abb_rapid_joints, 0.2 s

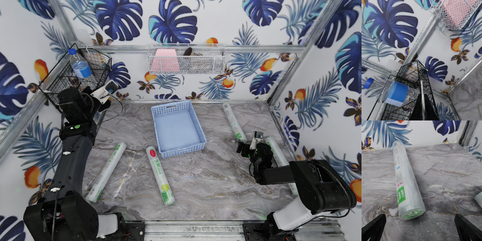R joints 4 96 23 50 9 6, 396 -309 62, 91 -11 -40, -13 -99 -4, 94. L joints 15 81 73 6 18 58, 462 375 386, 100 -6 -6, -8 -55 -83, 2. Camera -56 61 808, 63 0 -78, 0 -100 0
T_ROB_R: MoveAbsJ [3.6,96.2,22.9,50.2,9.4,6.1], vmax, fine, tool0;
T_ROB_R: g_MoveTo 94.4;
T_ROB_L: MoveAbsJ [15.2,81.0,72.7,5.6,18.2,57.9], vmax, fine, tool0;
T_ROB_L: g_MoveTo 2.3;

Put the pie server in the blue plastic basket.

T_ROB_L: MoveAbsJ [15.0,80.9,73.2,5.1,17.9,58.1], vmax, fine, tool0;
T_ROB_L: g_MoveTo 0.0;
